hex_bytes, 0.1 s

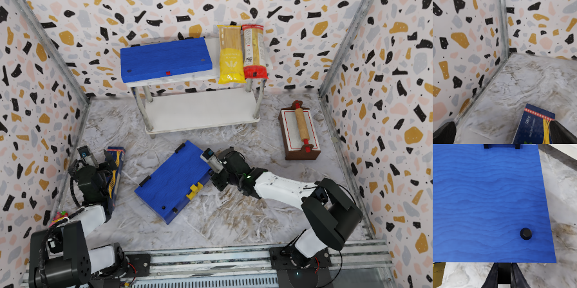R -16 866 418, -55 70 45, 64 1 77, 13. L -448 805 447, -45 21 87, 89 7 45, 95. Camera 949, 0 85 53, 100 0 0

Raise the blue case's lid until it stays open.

7FD8047EC8037EC802EFD800800800800800800000
